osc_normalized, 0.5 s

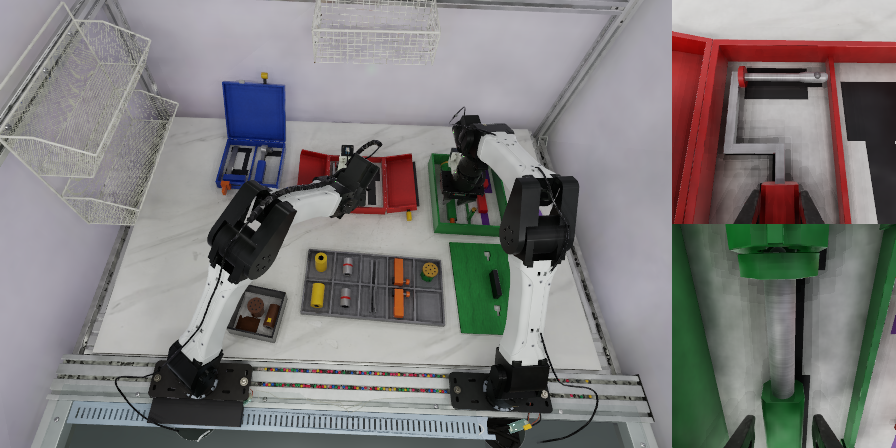R 459 -259 32, 2 1 -100, -2 -100 -1, 34. L 491 22 26, 68 -1 -73, 0 -100 1, 21. Camera -110 45 853, 51 0 -86, 3 -100 2

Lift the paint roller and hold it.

[0.007, 0.009, 0.355, 0.020, -0.188, -0.008, 0.25, 0.004, -0.005, 0.012, -0.009, -0.007, 0.000, 1.00]
